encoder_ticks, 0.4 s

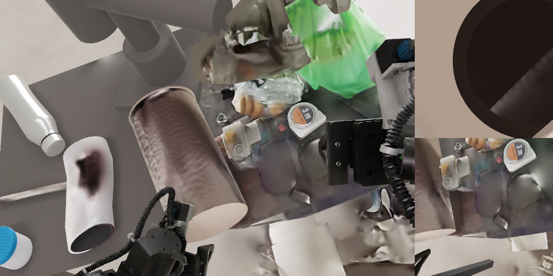R joints -6 76 99 -85 -32 -9, 271 -163 326, 45 48 -75, 29 -87 -39, 94. L joints -36 40 16 -31 -16 -19, 192 143 46, 62 -11 -78, -20 -98 -3, 71. Camera 19 -172 846, 42 34 -84, 16 -94 -30
1980,2918,3178,1082,1683,1949,94,1634,2501,2235,1697,1861,1832,71

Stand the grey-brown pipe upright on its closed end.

1980,2918,3178,1082,1683,1949,94,1410,2756,2356,1678,1635,1429,72
